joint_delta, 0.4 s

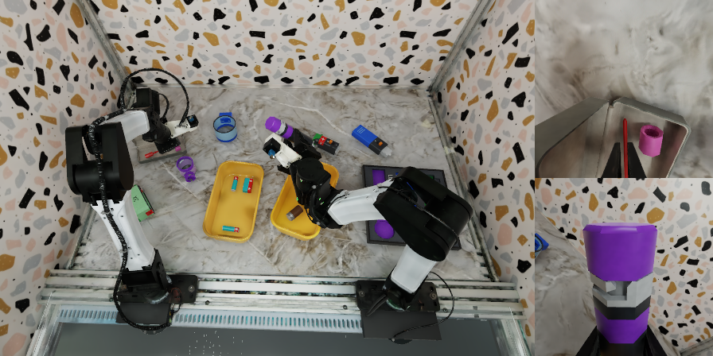R joints 49 101 38 60 37 -43, 367 -37 189, 98 20 -3, 16 -69 70, 35. L joints 7 117 78 -28 4 68, 463 350 36, 40 -3 -91, -81 -48 -34, 7. Camera -136 0 842, 50 3 -87, 3 -100 -2

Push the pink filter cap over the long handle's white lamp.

R500500500500500500486 L500500504494504498499
